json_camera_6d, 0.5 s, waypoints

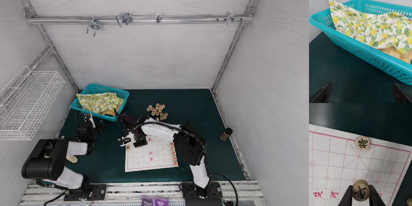R -103 236 850, -20 58 79, -29 -81 51, 25. L -391 130 926, -23 -40 89, 97 -20 16, 93. Camera 872, 0 -64 -77
{"right": {"position": [-0.103, 0.236, 0.850], "rotation": [-0.937, 0.128, -0.326, -0.289, -0.807, 0.514], "gripper": 0.025}, "left": {"position": [-0.391, 0.130, 0.926], "rotation": [-0.113, -0.895, -0.432, 0.967, -0.200, 0.160], "gripper": 0.093}}

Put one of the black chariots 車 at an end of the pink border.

{"right": {"position": [-0.150, 0.308, 0.786], "rotation": [-0.907, -0.254, -0.334, 0.002, -0.798, 0.602], "gripper": 0.020}, "left": {"position": [-0.391, 0.130, 0.926], "rotation": [-0.113, -0.894, -0.433, 0.967, -0.200, 0.160], "gripper": 0.093}}
